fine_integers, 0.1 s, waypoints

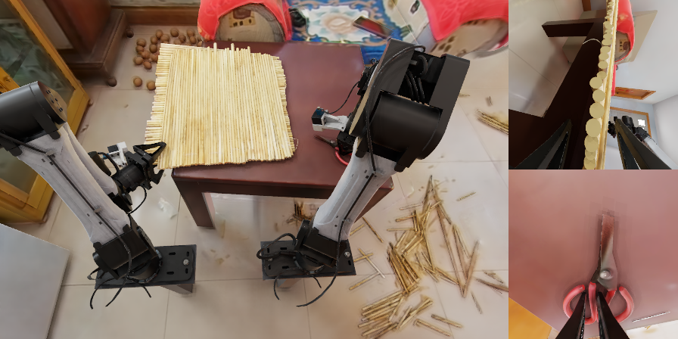R 286 -327 14, -1 1 -100, 85 -53 -1, 17. L 295 180 5, 78 -59 -23, 20 -12 97, 61. Camera -113 -33 620, 49 -5 -87, -5 -100 3
28614,-32724,1394,-27394,-15100,72,1746,29452,18038,537,16467,8398,6372,6122

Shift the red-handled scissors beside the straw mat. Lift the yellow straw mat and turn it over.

28664,-32729,1421,-27386,-15104,103,0,29378,18028,438,16469,8293,6395,2868
